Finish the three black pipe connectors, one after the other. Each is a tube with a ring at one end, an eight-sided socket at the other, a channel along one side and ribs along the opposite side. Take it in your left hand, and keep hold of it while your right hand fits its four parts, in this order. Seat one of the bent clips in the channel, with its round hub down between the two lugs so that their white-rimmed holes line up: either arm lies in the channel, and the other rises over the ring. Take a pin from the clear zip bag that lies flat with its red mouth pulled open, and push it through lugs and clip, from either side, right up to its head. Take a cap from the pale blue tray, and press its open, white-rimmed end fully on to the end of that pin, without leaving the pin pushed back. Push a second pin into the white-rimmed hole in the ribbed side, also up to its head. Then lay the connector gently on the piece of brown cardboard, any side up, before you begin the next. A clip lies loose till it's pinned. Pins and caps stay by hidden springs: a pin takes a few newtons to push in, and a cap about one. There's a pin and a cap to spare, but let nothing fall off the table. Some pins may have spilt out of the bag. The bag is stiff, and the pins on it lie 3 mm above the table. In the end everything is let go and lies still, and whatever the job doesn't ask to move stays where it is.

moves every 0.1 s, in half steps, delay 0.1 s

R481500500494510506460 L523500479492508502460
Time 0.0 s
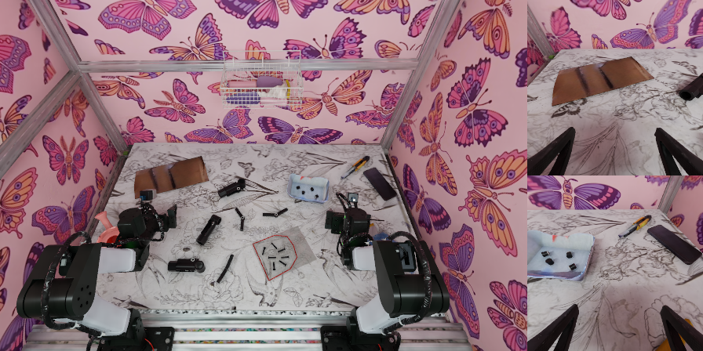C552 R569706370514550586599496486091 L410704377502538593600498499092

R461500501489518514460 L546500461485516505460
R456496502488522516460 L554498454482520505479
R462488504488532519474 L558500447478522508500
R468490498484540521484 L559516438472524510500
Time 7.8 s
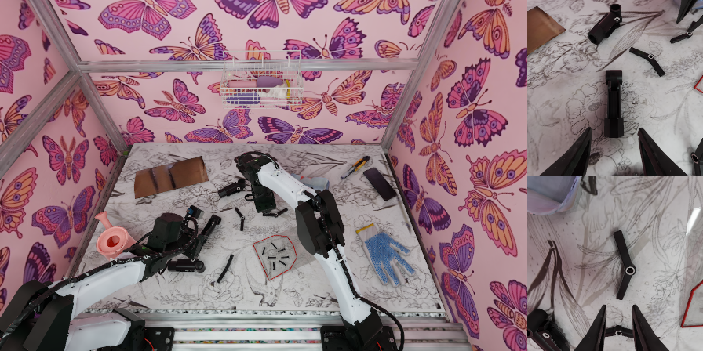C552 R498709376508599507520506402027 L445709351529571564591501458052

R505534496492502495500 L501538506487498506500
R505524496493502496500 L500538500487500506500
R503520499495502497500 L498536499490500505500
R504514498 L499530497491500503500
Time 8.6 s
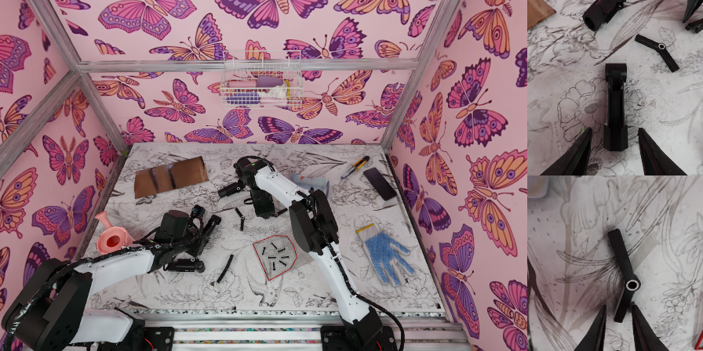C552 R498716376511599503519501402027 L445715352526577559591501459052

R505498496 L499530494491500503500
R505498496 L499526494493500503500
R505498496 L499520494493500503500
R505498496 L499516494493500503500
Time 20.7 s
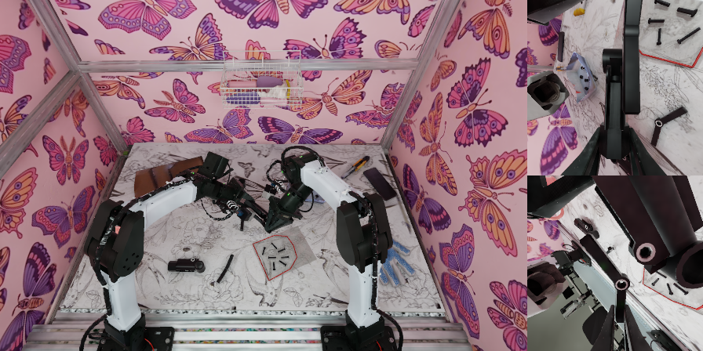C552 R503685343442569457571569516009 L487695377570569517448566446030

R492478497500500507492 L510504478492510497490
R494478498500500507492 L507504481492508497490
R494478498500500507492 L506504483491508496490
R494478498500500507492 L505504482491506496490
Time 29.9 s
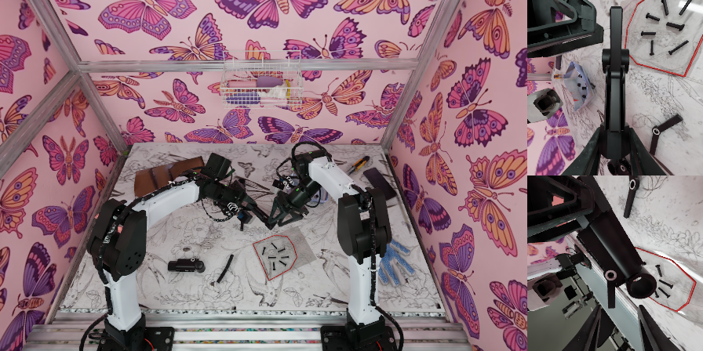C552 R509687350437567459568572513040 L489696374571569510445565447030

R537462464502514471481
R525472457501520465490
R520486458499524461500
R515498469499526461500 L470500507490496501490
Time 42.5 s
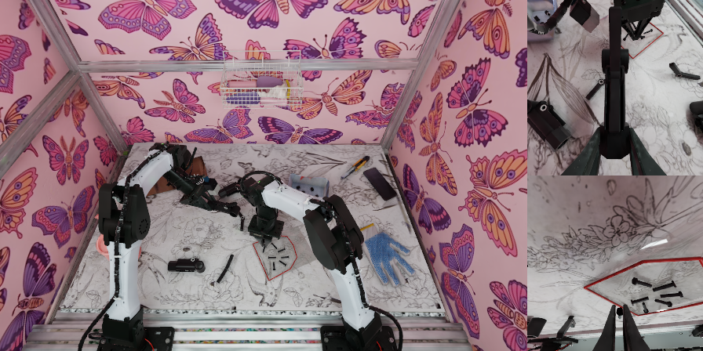C552 R499709342494597475595498470007 L454702374566572478470499405030

R504406564524500530495 L509500501503500499490
R502412575528500537495 L518500505504500498490
R500424574528498537495 L523500505507500497490
R494426584531498541495 L529500507507500497490
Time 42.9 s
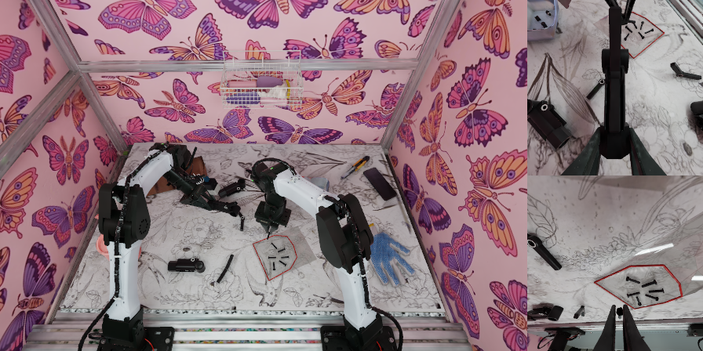C552 R503701351486597481594507467007 L454702375567572479470500405030

R487424594536496544495 L534500506508500495490
R482422591538496544495 L533498504508500495490
R482420595540496545495 L533498504508500495490
R481414600544496547495 L532496506508498495490
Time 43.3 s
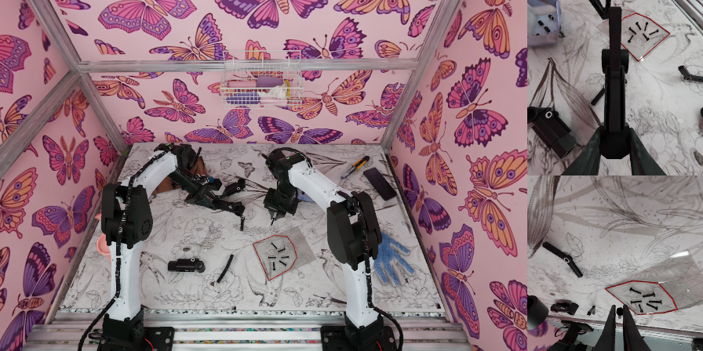C552 R506698360475596488592520465007 L458702376567572480469502405030

R479414596542496546495 L530494505508498495490
R476414601544496547495 L534494506508498495490
R471414605545496548495 L535490508510500495490
R468422594541496543495 L531488508510500495490
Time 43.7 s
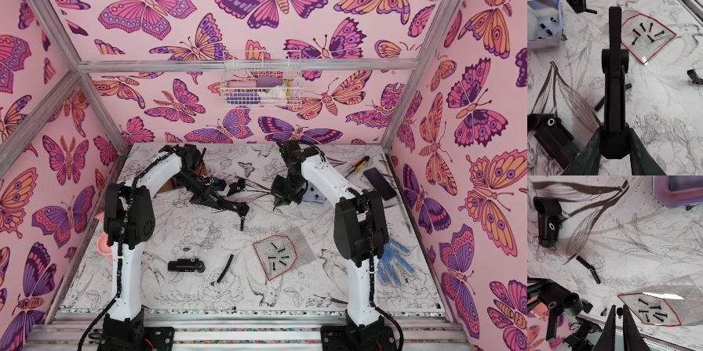C552 R508692372458591500586539466007 L462703377568571482470505405030

R449438586538492541495 L535488508510500495490
R434458577532490539495 L537488509512500493490
R439468561526490533495 L531488508509498494490
R438474534514486526495 L533488507510498495490
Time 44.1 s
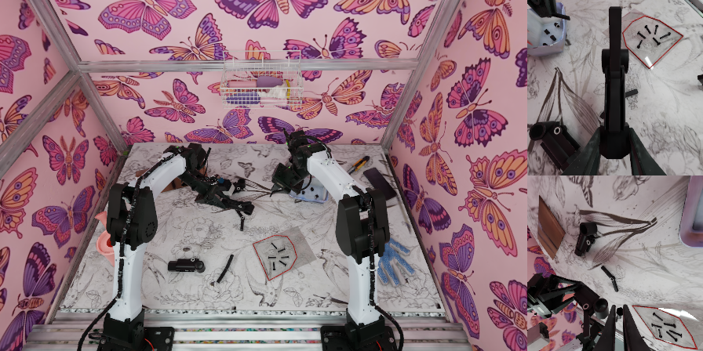C552 R505689382446584509579554471007 L466703378568571484469508405030

R439470513507484519495 L533488507510498495490
R442466505506482516495 L531488508510500495490
R453468499506486513495 L533484507512500493490
R469470499507490512495 L532484509512500493490
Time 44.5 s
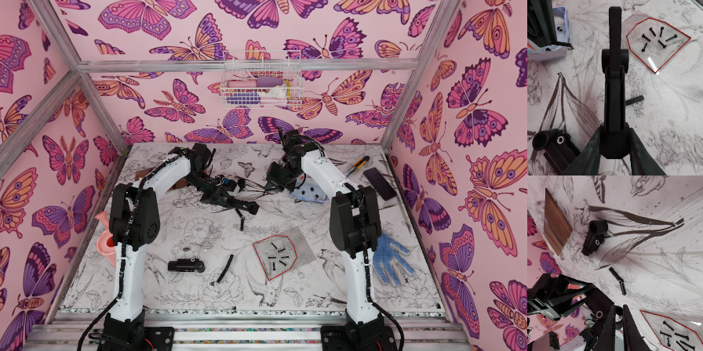C552 R500690383441581506577558474007 L470704379569571485469510405030

R478470508510492511495 L531484511512500493490
R478470512511494512495 L525484506510500495490
R479470515512494510495 L523484508510500495490
R479470515512494510495 L523484508510498495490
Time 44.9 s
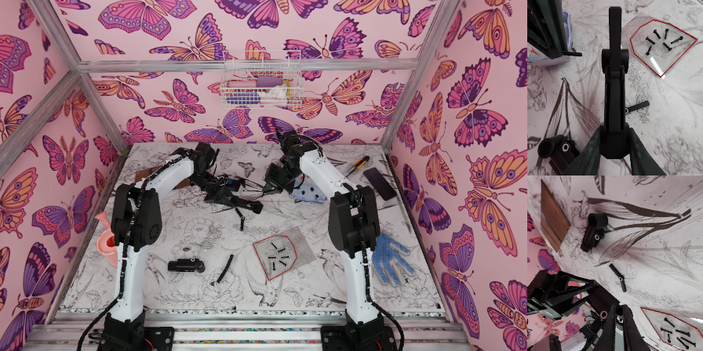C552 R499690382441581503578557474007 L473704380570570487469513406030

R479470515512494510495 L526486507510500495490
R479470515514494511495 L527486506510500495490
R480470513512494510495 L523486505509500494490
R480470513512494510495 L516486505508500495490
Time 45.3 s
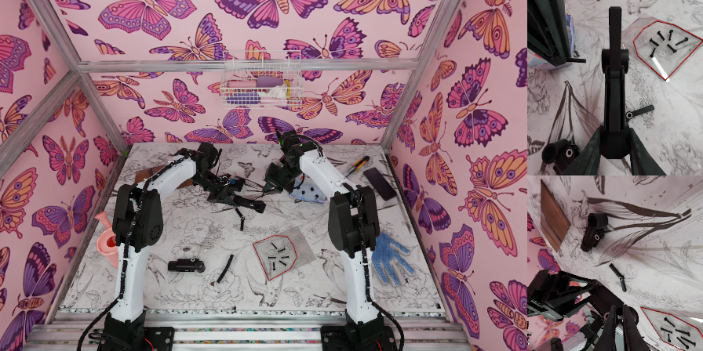C552 R499690382441581503578557474007 L476704380570570488469515406030

R480470513512494510495 L509486504508498495490
R479470515514494511495 L509486504505498496490
R479470515514494511495 L508486503505500496490
R480472516512496510495 L508482503508500495490
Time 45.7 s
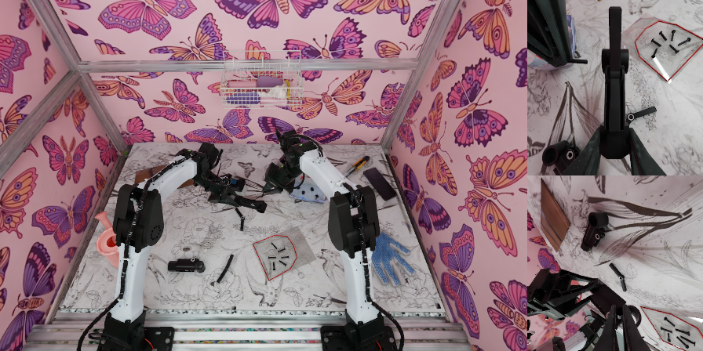C552 R499690382441581503578557474007 L476704381571570489470516406030

R481472514512496510495 L509482504508500495490
R481474514512496510495 L508484503508500495490
R481474514512496510495 L508484503507500497490
R483474515512496510495 L508484503507500497490
R483474515513496509495 L508484503507500497490
R483476515513496509495 L508484503507500497490
R483476515513496509495 L508484503507500497490
R483476515512496508495 L508484503507500497490
R484476514512496508495 L508484503507500497490
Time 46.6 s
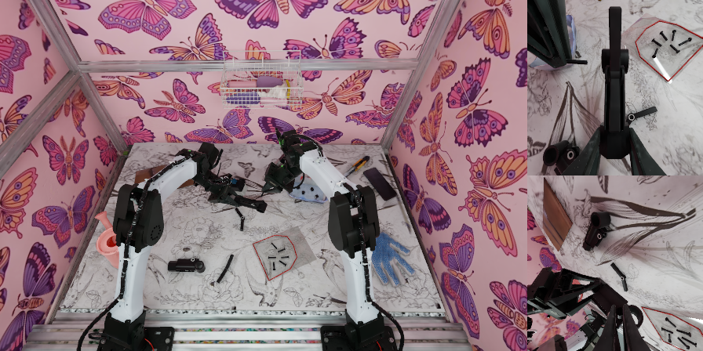C552 R499689382440580503577558475007 L477704381571570489470516406030

R484476514512496508495 L506484502505500496490
R485478512512496508495 L503484499
R485478512511496509495 L502484501
R485478512511496509495 L500484500
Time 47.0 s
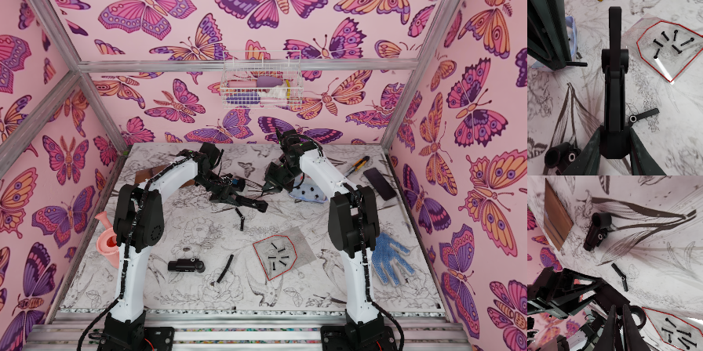C552 R499689382440580503577559475007 L477704381571570490470517406030

R485478512511496509495 L500482500
R485478512512498508495 L500482500
R485478512512498508495 L500482500
R486480510510498506495 L500482500
R488482507508498505495 L500482500
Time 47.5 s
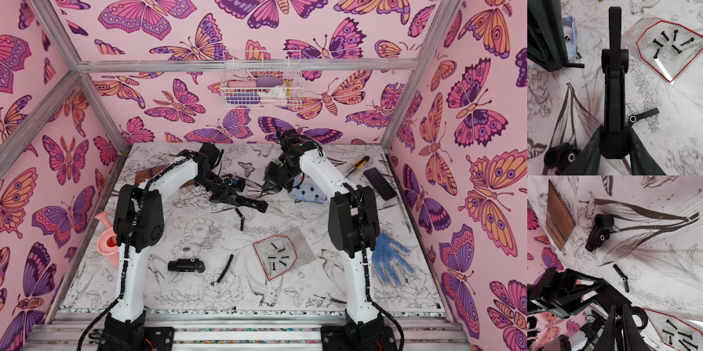C552 R498689383439579504577560476007 L477704381571570490470517406030

R488482507507498504495 L502484501
R488482507506498506495 L502490501
R488482507507498507495
R487482506507498504495
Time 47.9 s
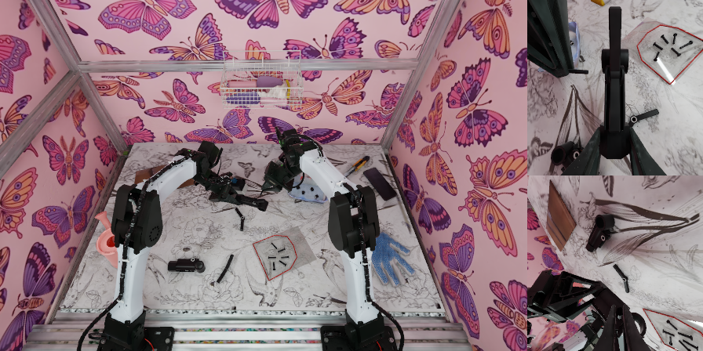C552 R498689383439579504577560476007 L478702381572569491470519407030

R490482505507498504495
R490482505507498504495
R490484505507498504495
R490484505507498504495
R490482505507498504495
R490482505507498504495
R487484501507496504495
R483486496505494503495
R479486491502494504495
R479486491502494504495
R484486495502496504495
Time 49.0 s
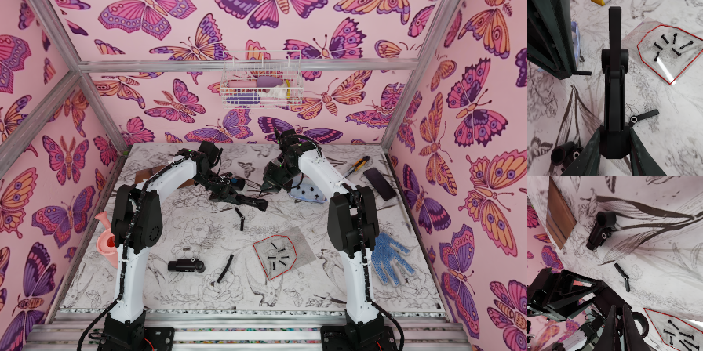C552 R497689382439579503577560477007 L478702381572569491470519407030

R488486500504496505495
R490486501505498503495
R492486502505498503495
R492486502505498503495
R492486502505498503495
R492486502505498503495
R492486502505498503495
R492486502505498503495
R493486503
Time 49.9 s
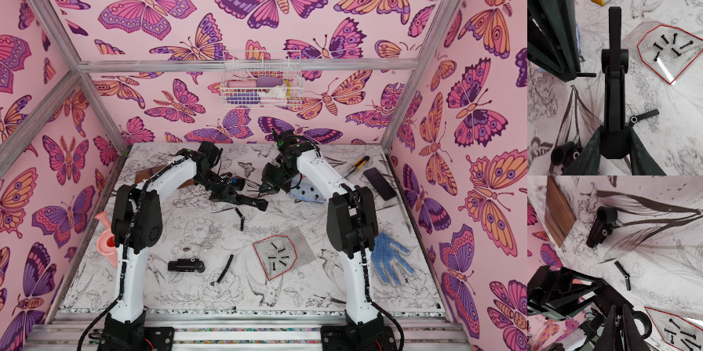C552 R496689381439579502577560478007 L478702381572569491470519407030

R495486504
R497486505
R497486505
R497488505
R497488505
R497488505
R497488505
R497488505
R497488505
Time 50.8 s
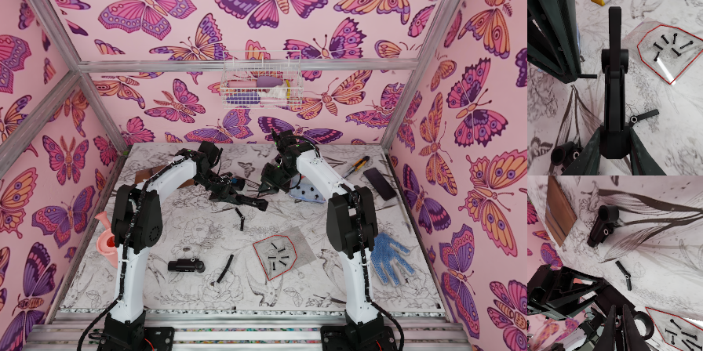C552 R495689381439579502577560478007 L478702381572569491470519407030

R498488503
R499490502
R500492500
R502492501
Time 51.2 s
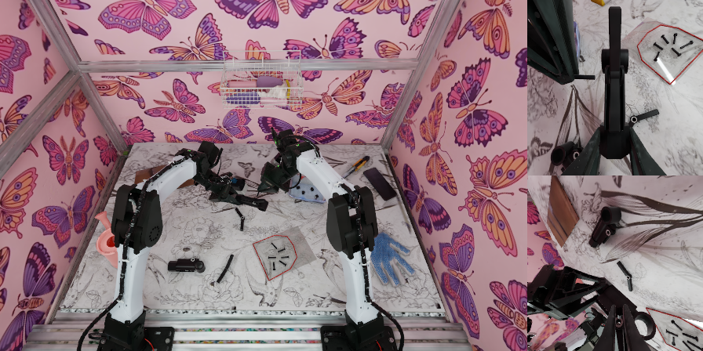C552 R495688382438579503577561479007 L478702381572569491470519407030

R502492501
R500494500
R500494500
R502492501
R502494501
R500494500
R500494500
R502494501
R499494497
R499494494500498500495
R499494494
R500494496
R502494497
R502496497
R503496495
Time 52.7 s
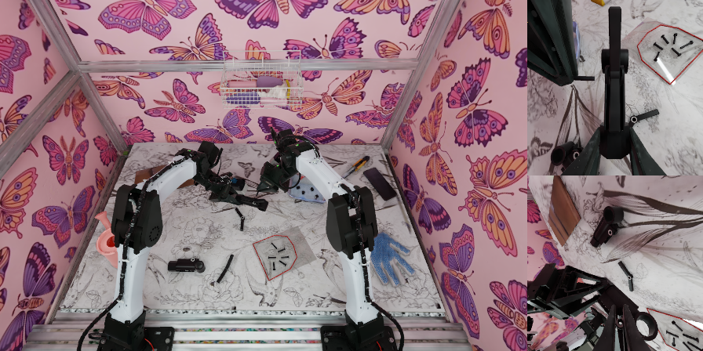C552 R494688382438578503577561480007 L478702381572569491470519407030

R503498495
R503498495
R503498495
R503498495
R503498495
R503498495
R503498495
R502496497
R501496498
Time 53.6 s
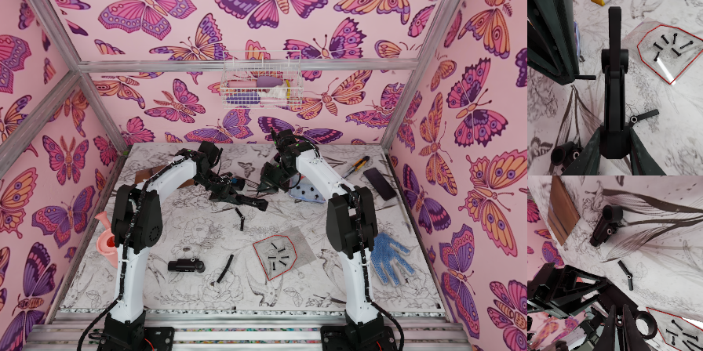C552 R495688381438579502577561480007 L478702381572569491470519407030

R501496498
R500496500
R500496500
R500496500
R500496500
R500496500
R502496501
R501496498
R500496496497500501494
R500496496
R499496497
hold
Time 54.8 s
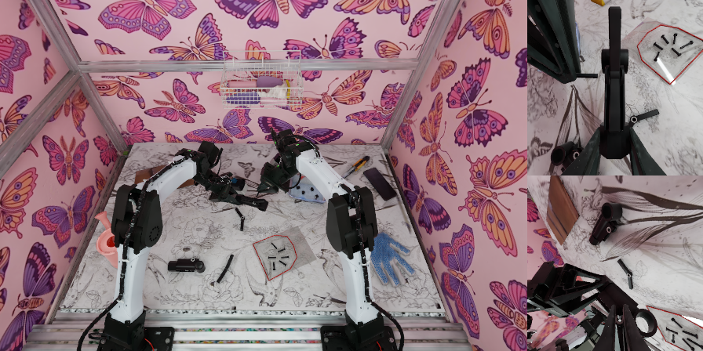C552 R495687381438579501577561479007 L478702381572569491470519407030

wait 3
R499502497
R498504496
R498504496
R499504497
R499504497
R499504497
R499504497
R499504497
R499504497
R499504497
R501504498
hold
hold
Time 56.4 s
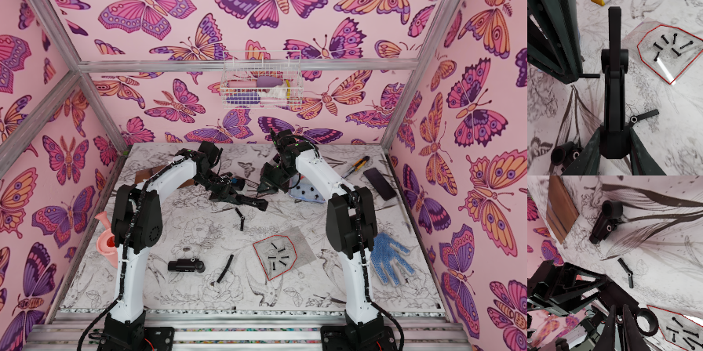C552 R494687380438579501577561479007 L478702381572569491470519407030

hold
hold
hold
hold
hold
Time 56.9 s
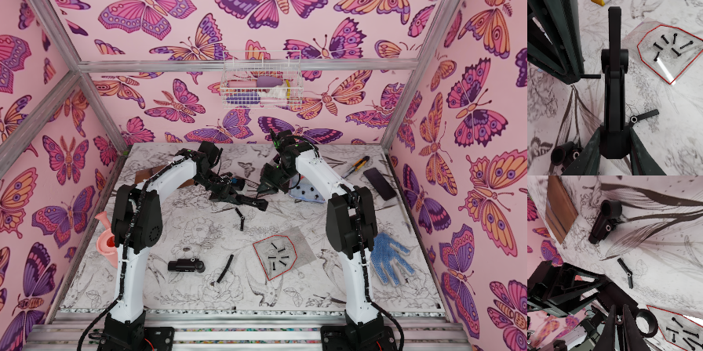C552 R494688380438579501577560479007 L478702381572569491470519407030

hold
hold
hold
hold
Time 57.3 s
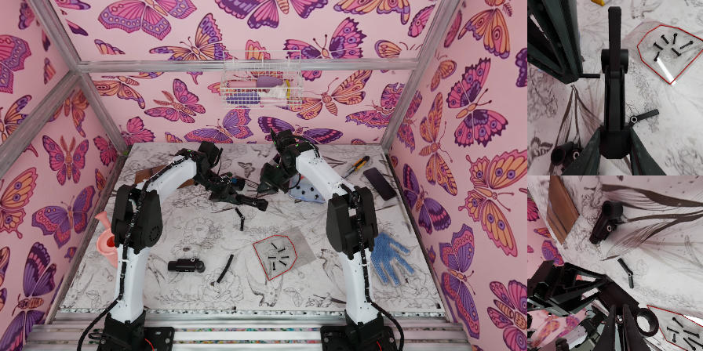C552 R494687380438579501577561479007 L478702381572569491470519407030

hold
R501500498
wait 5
L501498506503500499490
L502498511506500499490
L505496515509500497490
L506496520512500496490
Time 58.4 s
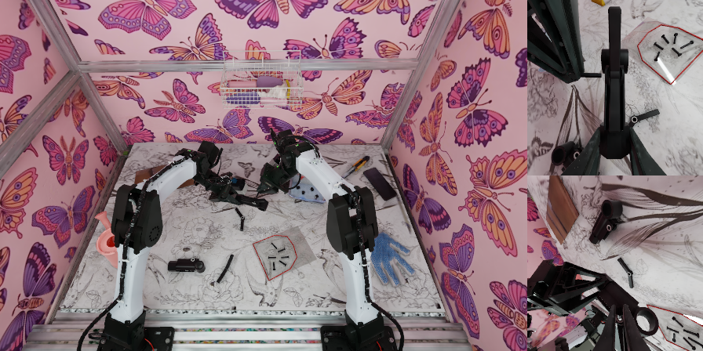C552 R494687380438579501577561479007 L478702382572569491470520407030

L505496515509500497490
L502498511506500499490
L501498506
L501498506
